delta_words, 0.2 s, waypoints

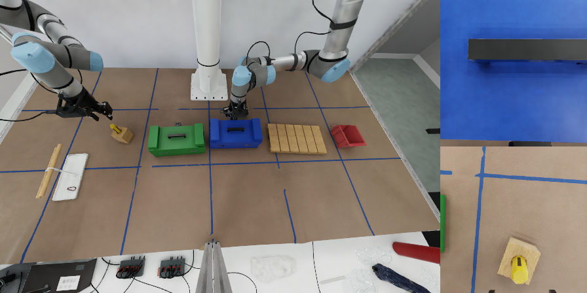R -524 605 415, 1 100 0, -99 1 -12, 59. L 119 720 520, 1 100 0, -100 1 -6, 31. Camera 807, 5 91 42, 100 -5 0

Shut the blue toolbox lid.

R left 1 close 1 L right 1 down 3 away 4 tipaway 0 open 27
